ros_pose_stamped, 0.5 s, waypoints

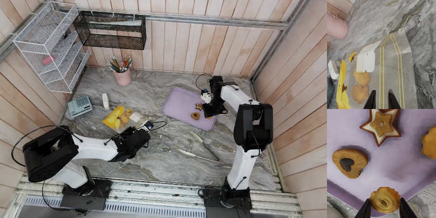R 395 -249 55, 7 3 -100, 39 -92 0, 37. L 278 136 57, 83 8 -55, -37 -66 -66, 16. Camera -113 -22 842, 56 2 -83, 7 -100 2
right_pose: {position: {x: 0.3954, y: -0.2486, z: 0.0551}, orientation: {x: -0.979, y: -0.200, z: -0.038, w: 0.008}}
right_gripper: {position: 0.0373}
left_pose: {position: {x: 0.2783, y: 0.1360, z: 0.0573}, orientation: {x: -0.810, y: 0.344, z: -0.417, w: 0.227}}
left_gripper: {position: 0.0155}

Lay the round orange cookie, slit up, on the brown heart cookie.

right_pose: {position: {x: 0.3950, y: -0.2490, z: 0.0523}, orientation: {x: -0.979, y: -0.200, z: -0.035, w: 0.006}}
right_gripper: {position: 0.0351}
left_pose: {position: {x: 0.2784, y: 0.1327, z: 0.0554}, orientation: {x: -0.815, y: 0.342, z: -0.419, w: 0.208}}
left_gripper: {position: 0.0000}
